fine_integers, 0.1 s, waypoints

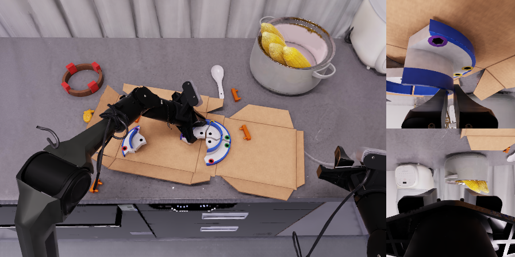R 230 -346 202, 90 -19 -40, 21 98 0, 44. L 417 -40 55, 19 -71 -68, 96 28 -2, 7. Camera -8 -2 711, 52 -2 -85, -3 -100 0
22979,-34566,20174,2091,19687,-1354,4392,41745,-3981,5508,14439,19317,-6499,707

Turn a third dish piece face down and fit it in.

22982,-34580,20246,2053,19677,-1389,4333,41740,-4181,5308,14406,19324,-6509,0
